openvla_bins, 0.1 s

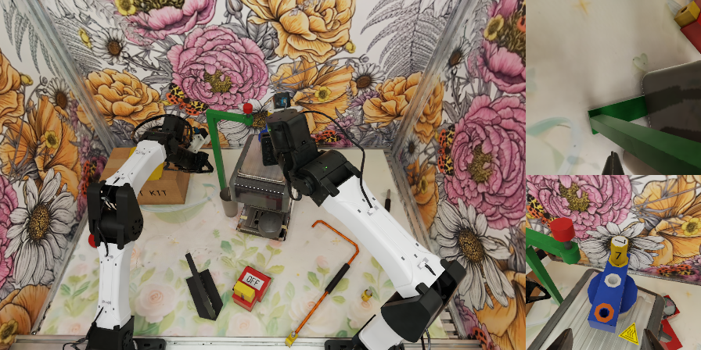R 36 -90 695, -15 -42 90, 99 -13 10, 49. L -181 -20 999, 58 30 76, 78 4 -62, 0. Camera 883, -1 -64 -77

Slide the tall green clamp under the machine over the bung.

128 128 128 128 128 128 131 128 129 130 127 129 128 0
